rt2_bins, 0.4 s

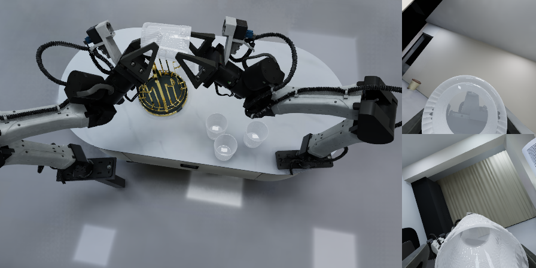R 161 1 443, 27 80 54, 93 -7 -36, 93. L 173 63 444, 32 -74 59, -87 1 49, 70. Camera -196 -29 854, 35 0 -94, -4 -100 -2

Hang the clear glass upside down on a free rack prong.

0 130 95 117 104 128 131 1 130 141 125 155 134 139 84
